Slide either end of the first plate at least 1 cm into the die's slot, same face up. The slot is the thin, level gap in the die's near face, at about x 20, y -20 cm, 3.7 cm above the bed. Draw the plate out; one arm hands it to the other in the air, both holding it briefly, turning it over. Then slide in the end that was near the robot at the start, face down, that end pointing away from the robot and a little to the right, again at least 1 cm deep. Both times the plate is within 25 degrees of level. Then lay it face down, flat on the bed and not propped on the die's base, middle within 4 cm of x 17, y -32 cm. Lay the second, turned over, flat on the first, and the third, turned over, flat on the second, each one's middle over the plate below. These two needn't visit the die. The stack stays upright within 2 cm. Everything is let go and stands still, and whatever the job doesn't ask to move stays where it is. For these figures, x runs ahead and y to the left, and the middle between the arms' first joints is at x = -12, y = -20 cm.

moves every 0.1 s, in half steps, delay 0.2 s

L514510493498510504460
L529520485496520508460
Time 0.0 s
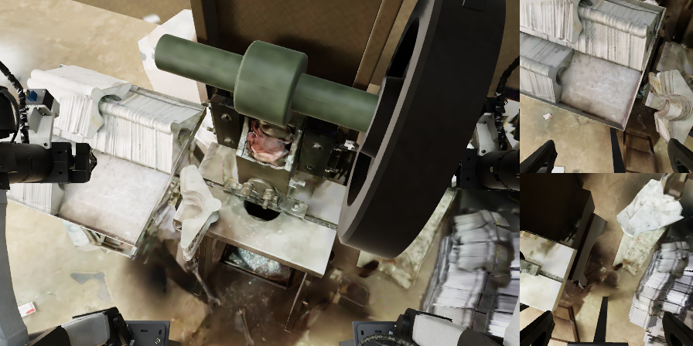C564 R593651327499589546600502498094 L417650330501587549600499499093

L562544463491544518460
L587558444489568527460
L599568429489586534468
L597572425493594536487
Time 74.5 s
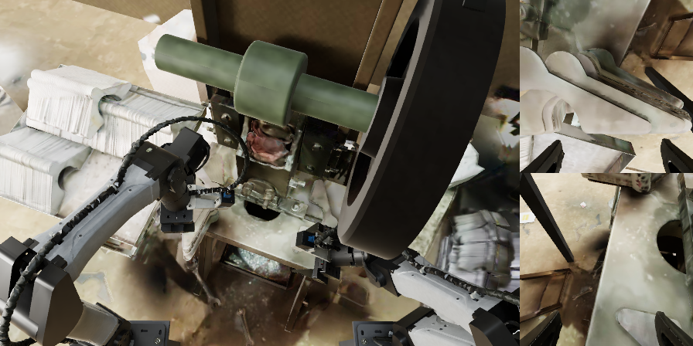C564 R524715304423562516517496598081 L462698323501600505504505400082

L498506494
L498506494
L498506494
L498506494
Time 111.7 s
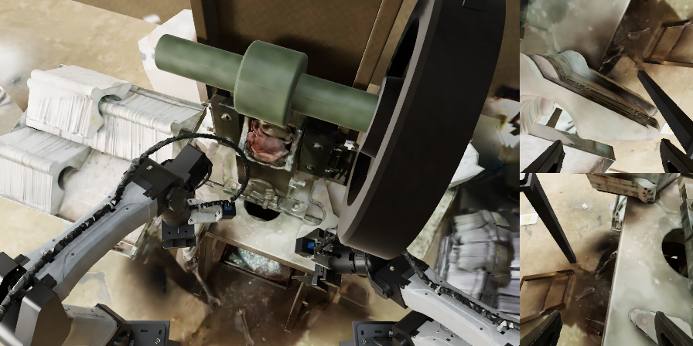C564 R523710299424562517518496598081 L463700315502600504510504401080

L502500499500502500513
L504502495500502500513
L503506491498504501507
L504510485497506502500
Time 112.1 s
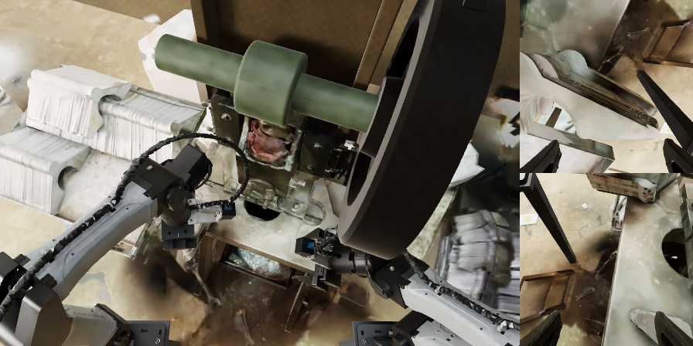C564 R523710299424562517518496598081 L463700315502600504511504401089

L503518486493506504500
L502528484490504507500
L502530482490506507500
L503526479490506507500
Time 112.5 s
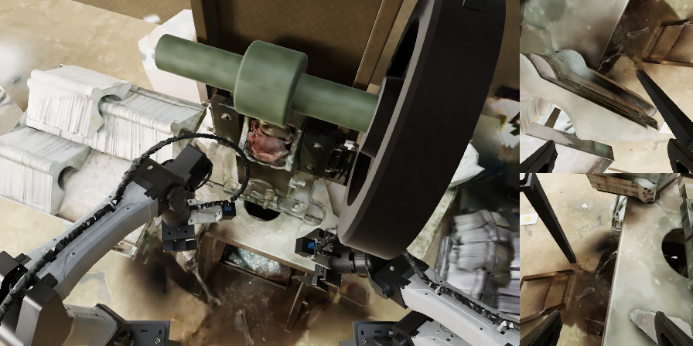C564 R523710299424562517518496598081 L463701314502600503511503401093

L504516473495508503500
L503510472497510502500
L502506470498508501500
L503500476502508499500
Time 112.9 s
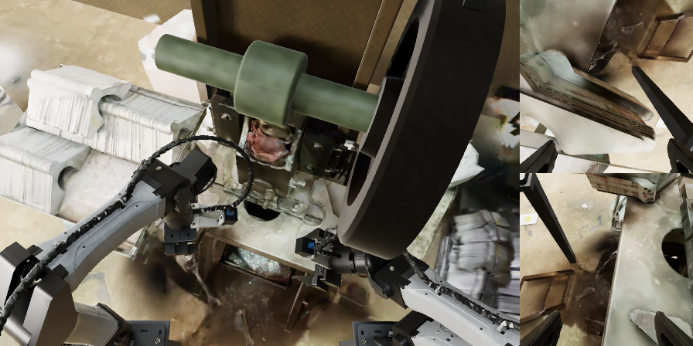C564 R523710299424562517518496598081 L463704312499600498509499400093

L503492483503506498500
L503488491505504497500
L503472493513504491500
L502456492520504487500
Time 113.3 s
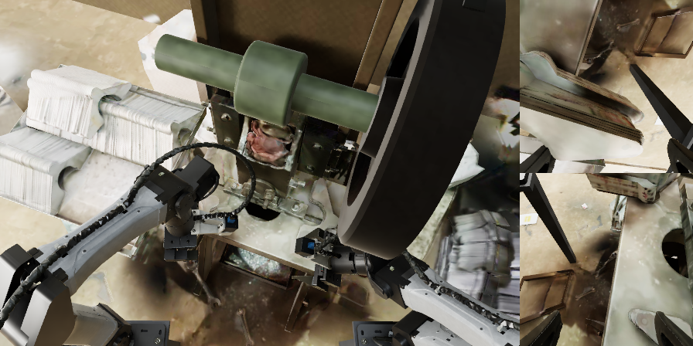C564 R523710299424562517518496598081 L463705310498600498507498400093

L502446489523504484500
L503446486523506484500
L502470484515506490500
L501488487507504496500
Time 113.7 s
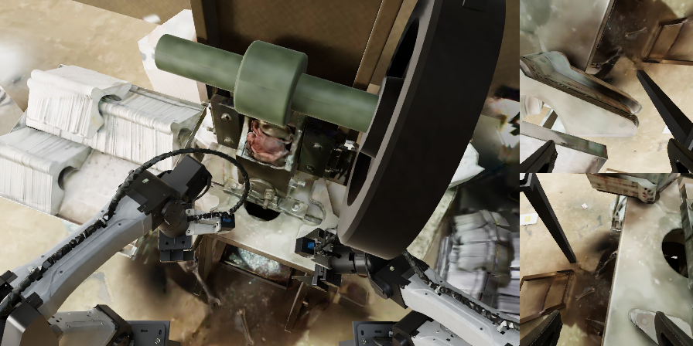C564 R523710299424562517518496598081 L463698310505600507507507400093

L501500490
L502502492
L503502493
L503502493
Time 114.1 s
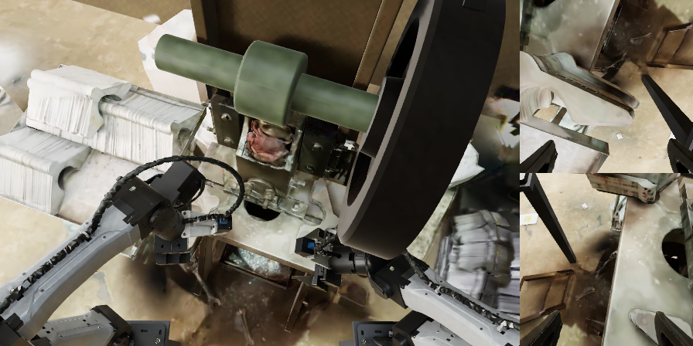C564 R523710299424562517518496598081 L463695309508599511506511401093

L503502493
L503502493
L503502493
L501502494
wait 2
L501496502
L501496502
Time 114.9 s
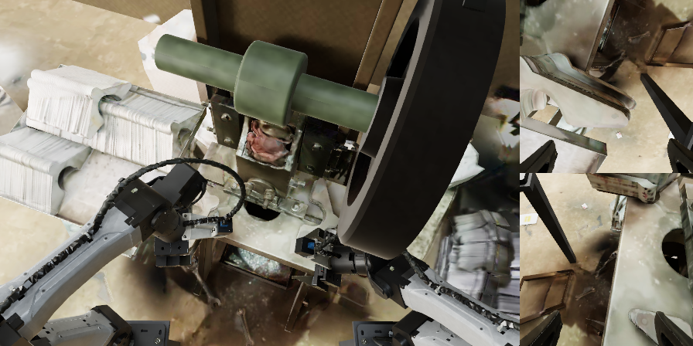C564 R523710299424562517518496598081 L463696307507599510505510401093

L501496502
hold
hold
hold
hold
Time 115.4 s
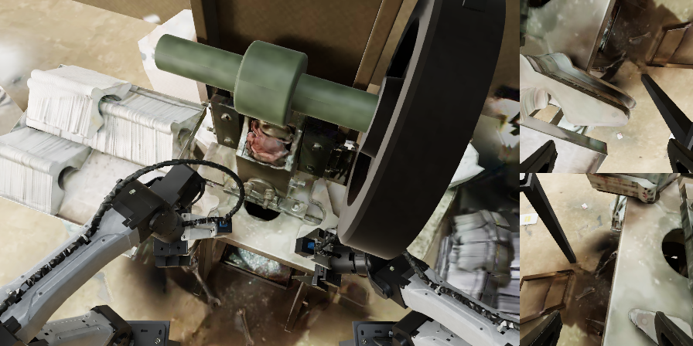C564 R523710299424562517518496598081 L463695307508599511505511401093

hold
hold
hold
hold
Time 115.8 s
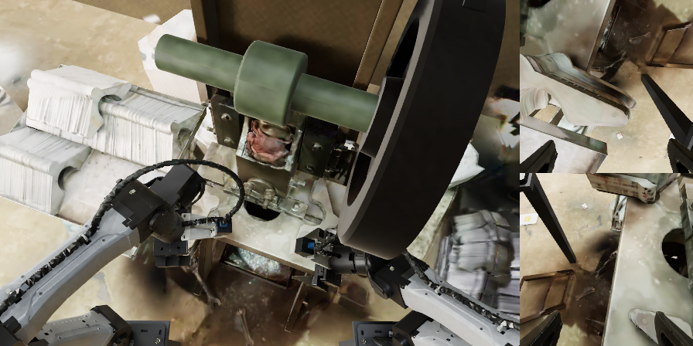C564 R523710299424562517518496598081 L463695307508599511505511401093

hold
hold
hold
hold
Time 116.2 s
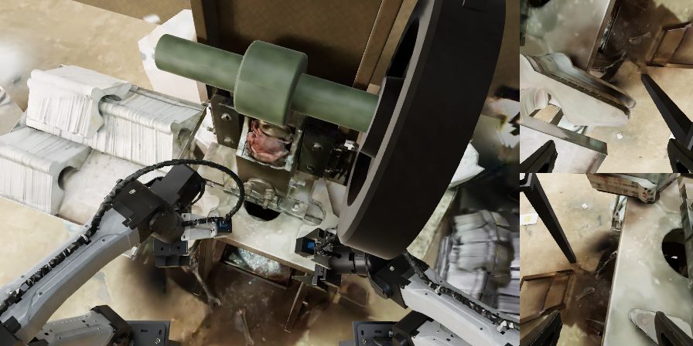C564 R523710299424562517518496598081 L463695307508599511505511401093

hold
hold
hold
hold
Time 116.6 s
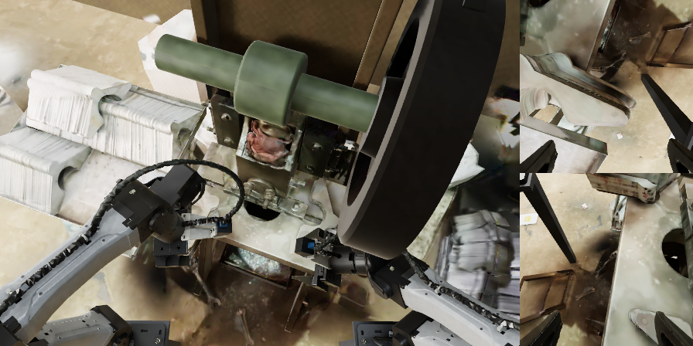C564 R523710299424562517518496598081 L463695307507599511505511401093

done
